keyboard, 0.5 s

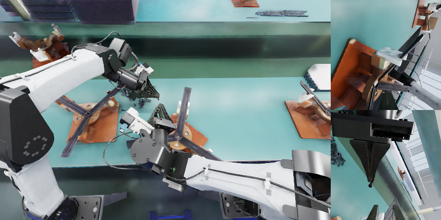R -11 402 222, 2 9 100, 46 -88 7, 18. L -25 430 294, 83 53 -17, 54 -84 5, 2. Camera 586, 2 88 47, 100 -2 0

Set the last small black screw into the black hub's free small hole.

R> d1 f1 w13 L> a2 f1 w2 x2
